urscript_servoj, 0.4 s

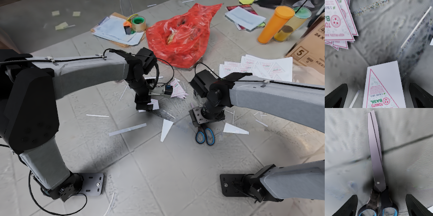R joints 31 97 56 -49 0 16, 234 -167 26, -1 0 -100, 26 -97 0, 70. L joints -33 120 85 -48 13 58, 328 51 26, -1 -25 -97, -100 4 0, 92. Camera 51 -6 552, 42 1 -91, 0 -100 -1
servoj([0.5420, 1.6960, 0.9748, -0.8614, -0.0044, 0.2843]) # right
rq_move(60) # right
servoj([-0.5788, 2.0863, 1.4767, -0.8297, 0.2255, 1.0184]) # left
rq_move(0) # left

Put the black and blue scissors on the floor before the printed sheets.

servoj([0.5478, 1.7189, 0.9587, -0.8303, 0.0012, 0.2995]) # right
rq_move(74) # right
servoj([-0.5811, 2.1133, 1.4449, -0.7759, 0.2210, 1.0017]) # left
rq_move(14) # left
